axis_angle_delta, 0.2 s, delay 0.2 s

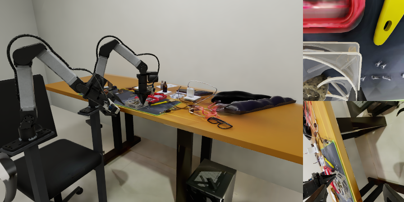R 269 108 94, 48 62 -63, -40 -49 -78, 75. L 265 415 34, -1 0 -100, 95 -30 0, 4. Camera 855 -764 486, -39 87 -32, 91 41 0

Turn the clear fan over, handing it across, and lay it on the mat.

right position: -0.4 -1.0 0.1; rotation: -0.91 0.32 -0.25 2.0; gripper: 7.6
left position: 0.0 0.0 0.0; gripper: 0.0
